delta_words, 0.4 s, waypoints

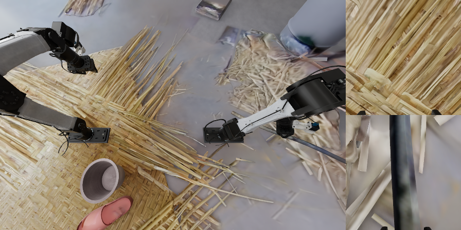R 626 663 136, 48 77 -42, -43 -21 -88, 32. L -455 525 455, -6 97 24, 98 1 20, 59. Camera 746, 0 93 36, 100 0 0

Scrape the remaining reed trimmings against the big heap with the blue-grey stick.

R left 8 down 48 near 4 tipnear 2 cw 2 close 32 L right 0 tipaway 0 open 1
